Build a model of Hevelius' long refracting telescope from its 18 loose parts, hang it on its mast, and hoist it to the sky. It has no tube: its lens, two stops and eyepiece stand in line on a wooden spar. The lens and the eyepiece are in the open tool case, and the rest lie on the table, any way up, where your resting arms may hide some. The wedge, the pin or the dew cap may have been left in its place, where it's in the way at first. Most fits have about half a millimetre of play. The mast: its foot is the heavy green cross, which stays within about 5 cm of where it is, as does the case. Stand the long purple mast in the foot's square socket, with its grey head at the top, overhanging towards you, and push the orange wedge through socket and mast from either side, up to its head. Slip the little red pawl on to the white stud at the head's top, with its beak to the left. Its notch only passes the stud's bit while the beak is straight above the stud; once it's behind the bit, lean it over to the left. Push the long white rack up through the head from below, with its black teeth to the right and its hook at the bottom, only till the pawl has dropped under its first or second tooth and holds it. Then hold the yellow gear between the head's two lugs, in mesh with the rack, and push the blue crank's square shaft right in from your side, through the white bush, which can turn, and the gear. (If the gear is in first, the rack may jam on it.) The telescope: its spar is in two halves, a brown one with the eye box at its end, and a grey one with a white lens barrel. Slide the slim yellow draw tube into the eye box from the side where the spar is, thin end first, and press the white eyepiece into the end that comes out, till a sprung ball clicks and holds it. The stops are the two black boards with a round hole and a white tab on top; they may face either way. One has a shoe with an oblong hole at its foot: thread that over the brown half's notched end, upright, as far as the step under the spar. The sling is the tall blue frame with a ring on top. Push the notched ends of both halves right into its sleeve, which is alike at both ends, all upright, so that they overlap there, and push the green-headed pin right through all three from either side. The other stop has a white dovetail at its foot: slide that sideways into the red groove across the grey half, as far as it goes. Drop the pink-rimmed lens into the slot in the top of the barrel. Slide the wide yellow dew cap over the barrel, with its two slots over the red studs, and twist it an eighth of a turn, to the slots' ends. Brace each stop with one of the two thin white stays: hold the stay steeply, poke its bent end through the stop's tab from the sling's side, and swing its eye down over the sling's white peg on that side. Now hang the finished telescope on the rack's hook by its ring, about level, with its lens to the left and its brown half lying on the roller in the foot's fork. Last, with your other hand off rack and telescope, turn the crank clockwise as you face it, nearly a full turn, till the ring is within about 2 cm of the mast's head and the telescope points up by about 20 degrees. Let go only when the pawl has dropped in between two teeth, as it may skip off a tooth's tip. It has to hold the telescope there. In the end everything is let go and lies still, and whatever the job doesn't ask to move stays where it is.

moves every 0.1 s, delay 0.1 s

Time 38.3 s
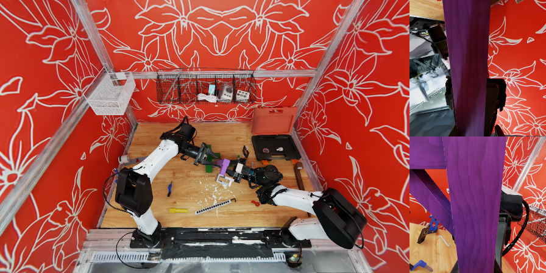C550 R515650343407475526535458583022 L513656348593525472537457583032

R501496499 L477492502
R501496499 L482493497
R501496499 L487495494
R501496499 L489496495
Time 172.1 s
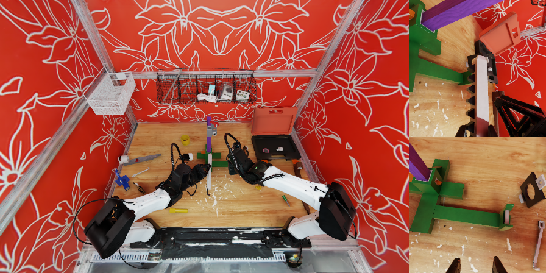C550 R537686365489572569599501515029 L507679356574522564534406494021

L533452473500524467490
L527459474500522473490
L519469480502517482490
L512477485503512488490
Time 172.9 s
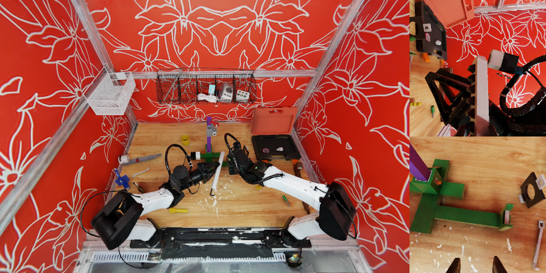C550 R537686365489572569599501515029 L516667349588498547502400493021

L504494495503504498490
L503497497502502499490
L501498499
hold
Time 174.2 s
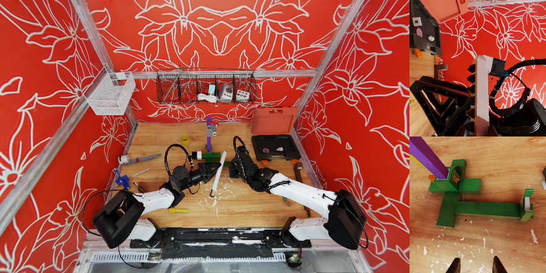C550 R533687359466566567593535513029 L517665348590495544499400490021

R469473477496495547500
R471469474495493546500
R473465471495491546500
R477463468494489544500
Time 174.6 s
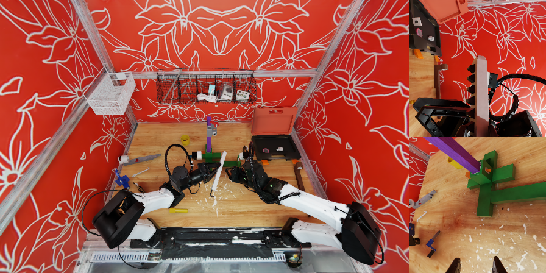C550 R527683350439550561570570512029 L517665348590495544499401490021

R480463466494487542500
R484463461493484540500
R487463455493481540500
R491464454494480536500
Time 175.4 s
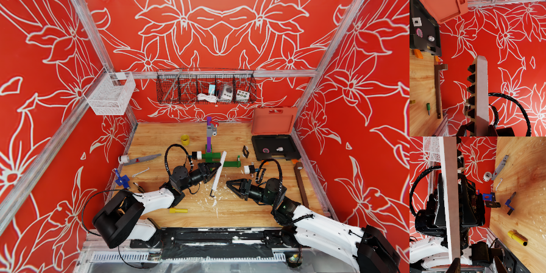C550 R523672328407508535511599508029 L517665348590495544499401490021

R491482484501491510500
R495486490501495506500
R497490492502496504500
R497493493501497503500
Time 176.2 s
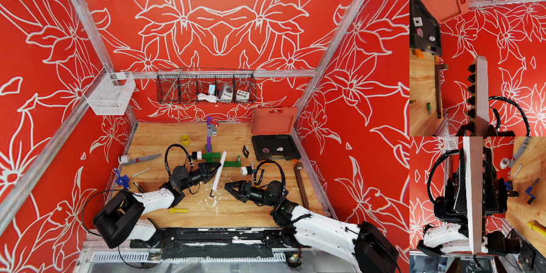C550 R521667325404499527502600508029 L517665348590495544500401490021

hold
hold
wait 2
R493502503499501498500
R486503505499502496500
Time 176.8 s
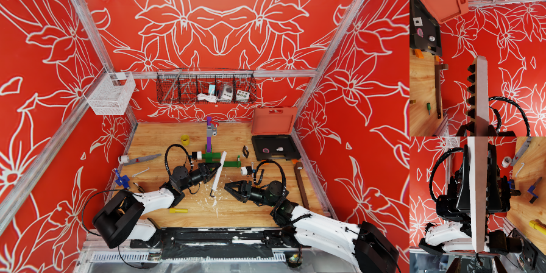C550 R520667324404499526501600508029 L517666348590495544500401490021

R479502509498503494500
R477496514499505494500
R483495515501505495500
R486495514502505496500
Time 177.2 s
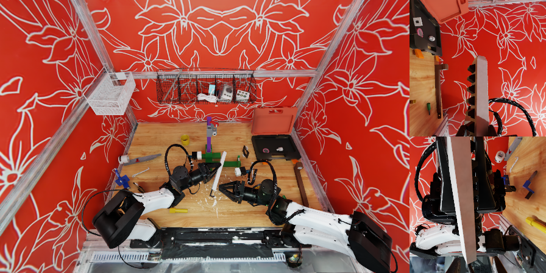C550 R513668324403505525506600505029 L517666348590495544500401490021

R488499513501505497500
R487500512501504497500
R489498511502503498500
R490496511502503499500
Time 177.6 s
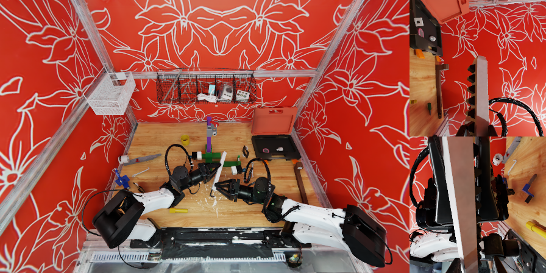C550 R510669326404508527509600504029 L517666348589496545500400490021

R490496510502503499500 L500498500
R489497509502503499500 L500498500
R490496509502503499500 L500497500
R493496509502503499500 L500497500
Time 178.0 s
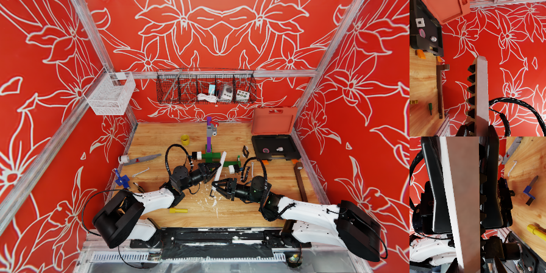C550 R507670327404508527510599504029 L517666348589496545501400490021

R496495508502502500500 L500497499
R497495507502502500500 L500497499
R497495507502502500500 L500497499
R498495507502502500500 L500497500
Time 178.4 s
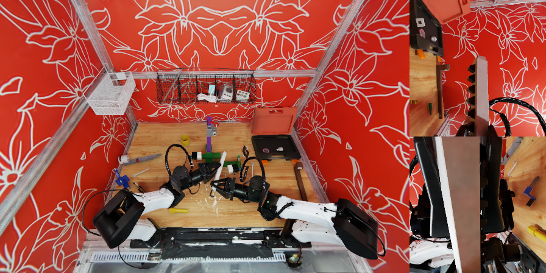C550 R506670328404508527510599504029 L517666348589496545500400491021

R498496506502502499500 L500497500
R499496506
R499498504
R500501503
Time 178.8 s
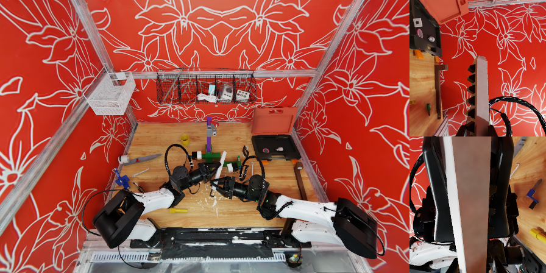C550 R506668329404507528509599506029 L517665348589495545499401490021

R500504501
R500504500
R500502500
hold
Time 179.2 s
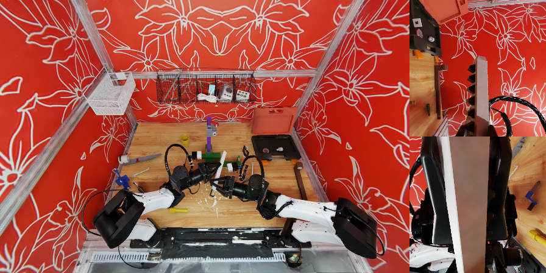C550 R506669329405508529510599505029 L517665348589495545499401490021

hold
hold
hold
R500499499500500501472
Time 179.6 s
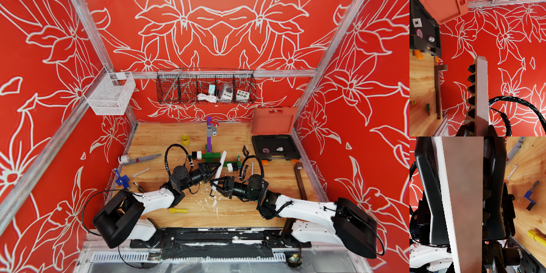C550 R506669329405509529511599505029 L517665348589495545499401490021

R500499499500500501472
R500501500500500500480
R501501500500500500480
R501501500500500500480
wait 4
L500500499500501500514
L500500499500500500510
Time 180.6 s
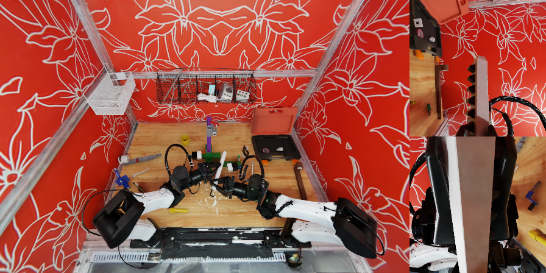C550 R506668329405508529510599506021 L517665348589495545500401490021

L500500499500500500508
hold
hold
hold
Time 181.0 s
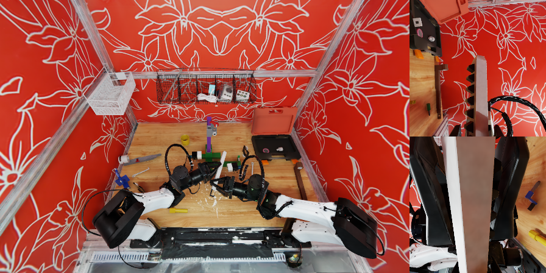C550 R506669329405508529510599505021 L517665348589495544500401490030

L490501497
L480502494
L481504494
L480507492
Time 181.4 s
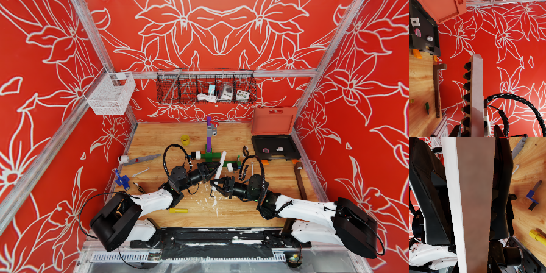C550 R506668329404507528509599507021 L514663347589493544498401488030

R500502501 L482510491
R500502501 L481514490497500502500
L483516492496500503500
L488519496495500504500
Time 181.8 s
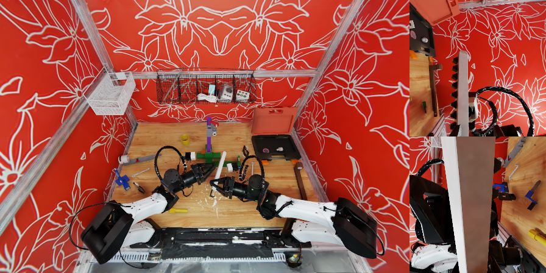C550 R506669329405508529510599506021 L509661344589489544496401485030

L490521497494500505500
L490522497494500505500
L489522496494500504500
L489521496494500504500
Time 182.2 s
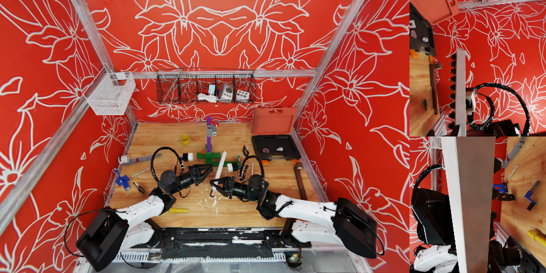C550 R506669329405508529510599506021 L507661343589490544496401485030

L489522497494500504500
L491520498494500504500
L494520499494500504500
L497520499494500504500
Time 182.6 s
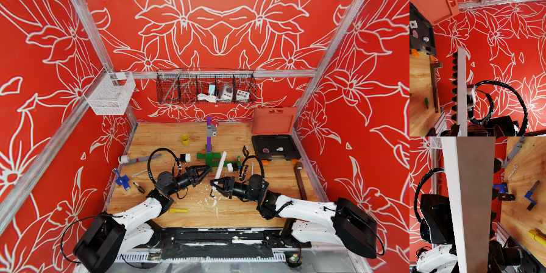C550 R506669329405508529510599505021 L505661342590490543496401485030

L497521500494499504500
L497520501494499504500
L497520501494499504500
L497516501495499503500
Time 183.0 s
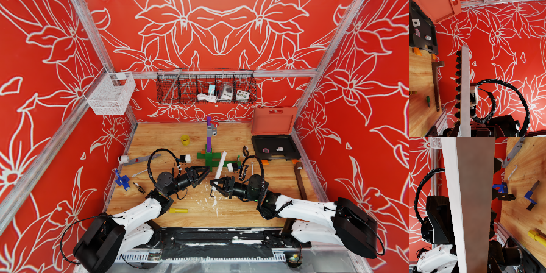C550 R506669329405508529510599505021 L505664341590493544498401488030

L498510501497499502500
L499505501
hold
hold
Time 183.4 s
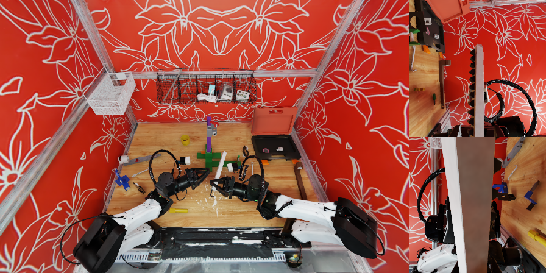C550 R506669329405508529510599505021 L504666341590495544500400490030

hold
L500497505507499504500
L500494510514498508500
L501489518524497514500
L502482524532497519500
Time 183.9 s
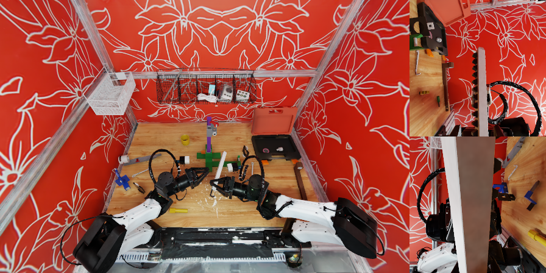C550 R506669329405508529510599505021 L503667344589498546506402483030

L503477528539497523500
L502479528541497525500
L501482527542498527500
L500484526542498528500
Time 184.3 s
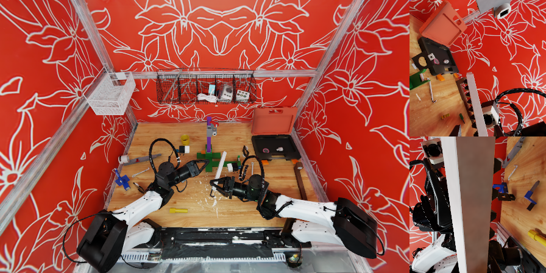C550 R506669329405508529510599505021 L503661353587500549528417451030

R500503508505505498490 L499483526542499529500
R499507516511510496490 L498482525543500529500
R499511528519517493490 L497482525542500530500
R499512534526521490490 L496483525542500530500
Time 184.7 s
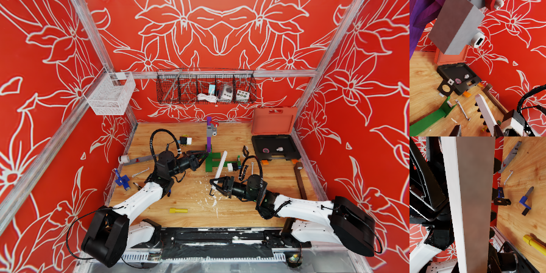C550 R505673333407511536516598509021 L501655362585504552548453426030

R500510541530525487490 L496483524542501530500
R502507545533528485490 L495483524541502530500
R503503547534529483490 L494483523541502530500
R503499548534529482490 L493482522541503530500
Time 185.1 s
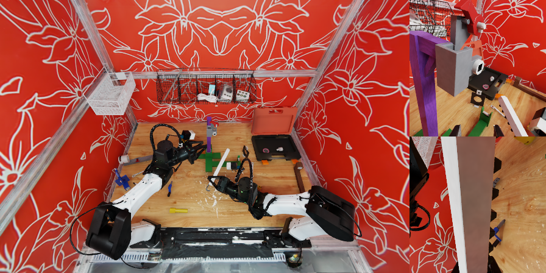C550 R504683344421516559538588527021 L498650370583508555555499417030

R504497549532530480490 L492482521540503530500
R505499548530530478490 L492482520540504530500
R506501547527530476490 L491483520540504531500
R507505545525531473490 L491484519540504531500
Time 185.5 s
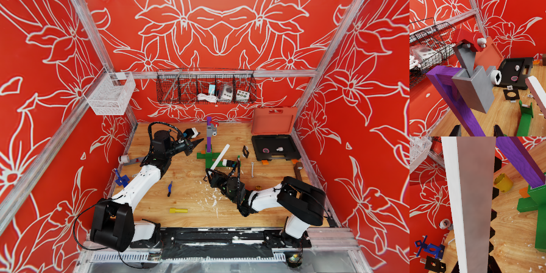C550 R503687359443511581565567536021 L494644377581510557547545424030

R509507545521531471490 L490484518539505531500
R511510544518532469490 L489484517539505531500
R512511542514532468490 L488483517538506531500
R513514541511532467490 L488484516538506531500
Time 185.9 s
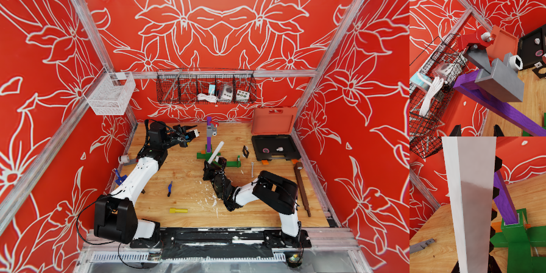C550 R502691373471506596589539524021 L489639383579512560526581448030

R513515536507529469490 L490486514535507529500
R514515532504528470490 L491489511531507527500
R515509527501524473490 L493491508526506523500
R514504522499521476490 L494493506522505519500
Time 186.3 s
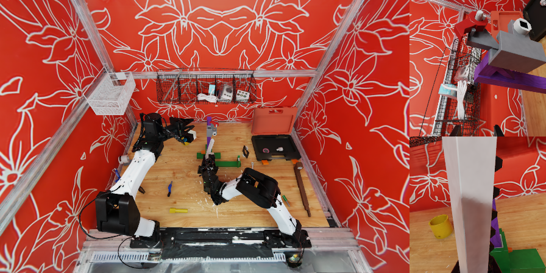C550 R501694383498501600599515502021 L485634387578514561500597477030

R513504513497514482490 L498496503514505513500
R511507507497509487490 L500497502508504508500
R509512503496505490490 L502498502503503504500
R507512502497504492490 L502497501501502502500
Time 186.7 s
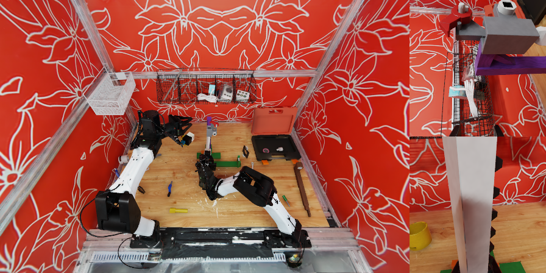C550 R503692386508501600600504492021 L484634388578516560489599489030

R506511502497503494490 L502497501
R505510502497502495490 L502496502
R503508502498501496490 L502497501
R502505502 L502499501
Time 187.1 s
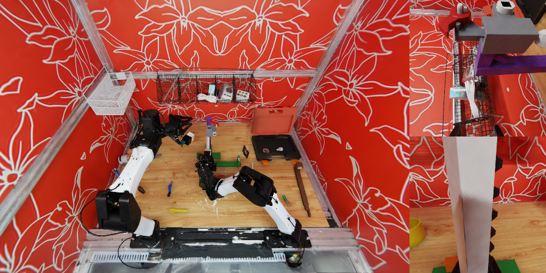C550 R504694386510502599599500490021 L484633388579516560488599489030

R501503501 L501500500
hold
hold
hold
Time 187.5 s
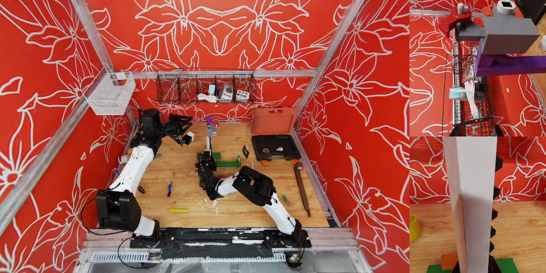C550 R504695386510503599599498490021 L484633388579516559488599489030

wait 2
R490497493500497501490
R482496488501495501490
R482496487501495501490
R481492484501497501490
R483490483
R486488483
R490489485
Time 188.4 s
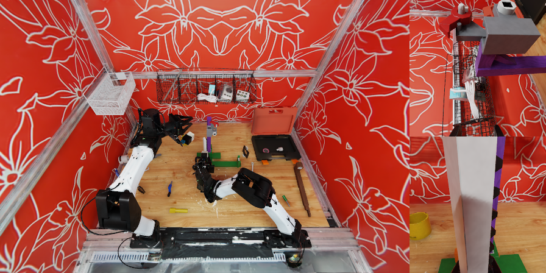C550 R500694382508502600600498492021 L484633388579516559488599489030

R494490489500501500490
R494484487500502501490
R493479483500503502490
R494479484501502502490
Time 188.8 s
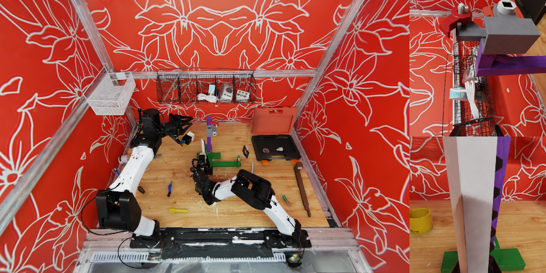C550 R499694379510504599599494490021 L484633388579516559488599489030

R495478488501501504490
R498478494502501505490
R499478496502501505490
R498478497502500506490
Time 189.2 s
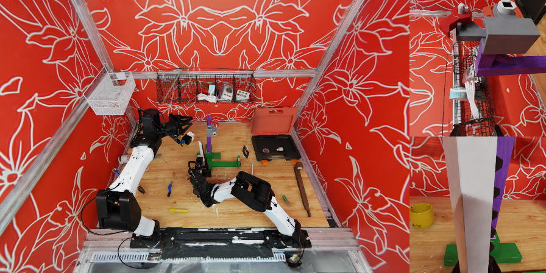C550 R498694377510504599599492490021 L484633388579516559488599489030

R498478497502500506490
R498480497502500506490
R498487498502500504490
R498497498
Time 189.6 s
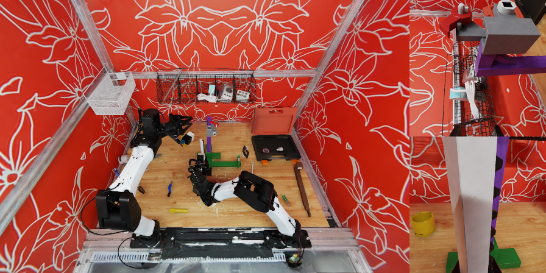C550 R498688377511503599599498489021 L484633388579516559488599489030

R499504498
R499504499
R500504499
R500504500
R500504500
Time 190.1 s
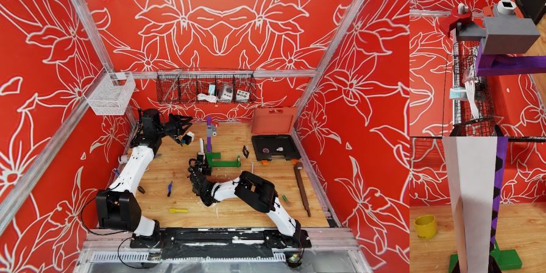C550 R497688376511502599599498489021 L484633388579516559488599489030

R500504500
R500505500
R501505500
R500505500
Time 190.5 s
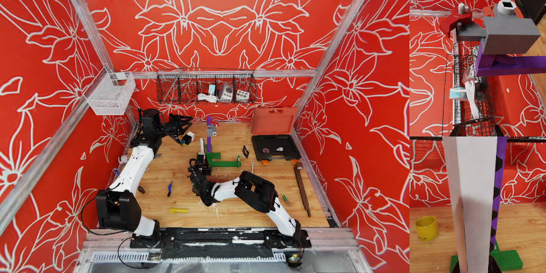C550 R497687376511502599599500489021 L484633388579516559488599489030

R500506500
R500505500 L500502496494500497500
R501505500 L500505493487499494500
R500505500 L502509486476498491500
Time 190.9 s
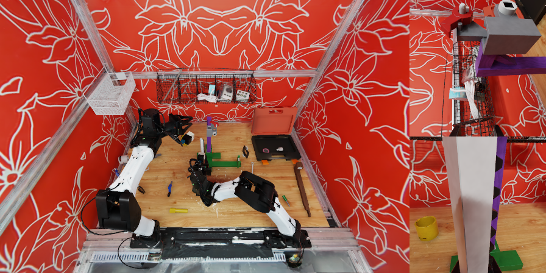C550 R497687376511502599599499489021 L484634388579517559490598485030

R500505500 L503513479467498488500
R501504500 L502513474461497487500
R501503500 L501511471459495486500
R500501500 L501510469457494485500
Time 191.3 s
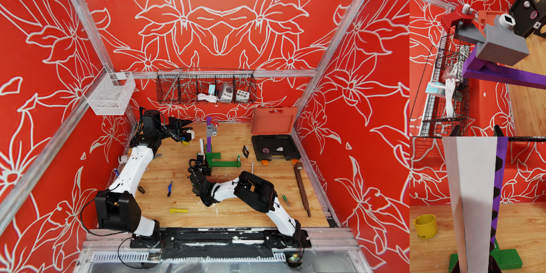C550 R497689376511502599599498489021 L484638385579526556503589454030

L501512468456494485500
L502514467455493486500
L502515467455493486500
L503515466455492486500
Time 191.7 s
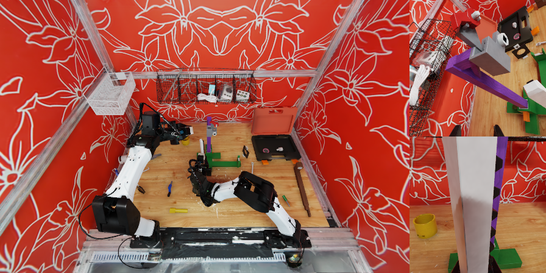C550 R497689376511502599599498489021 L483642379579537550520561423030

L503513466455491487500
L505512468459492488500
L506510470463492489500
L509511474468494491500
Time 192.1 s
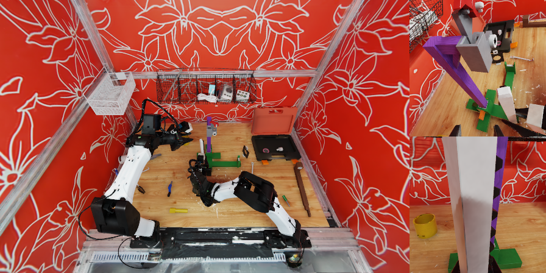C550 R497689376511502599599498489021 L484647373579546541534524409030

L510510478473495493500
L508505483482497495500
L505502487489498497500
L502500491495500498500
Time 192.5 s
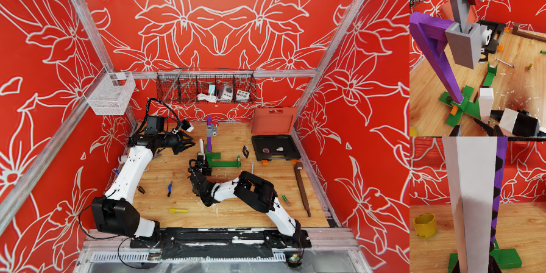C550 R497689376511502599599498489021 L486649369580549536540502408030

L502500492
L502500492
L502499492
L502499492
